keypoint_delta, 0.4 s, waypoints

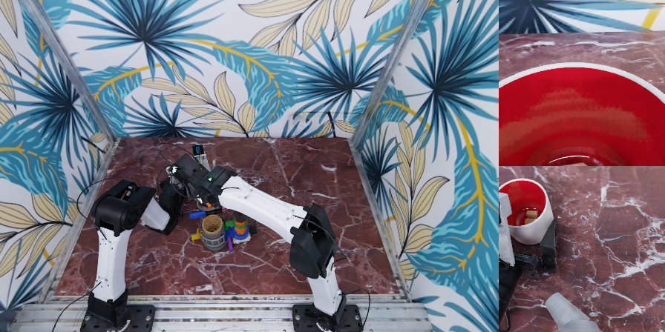R -133 661 458, -15 73 66, 97 0 23, 16. L -262 844 604, -1 22 97, 100 -1 1, 94. Camera 883, 1 78 62, 100 -1 0

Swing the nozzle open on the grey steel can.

R496511511504502498495502497 L500500500505499500496500500
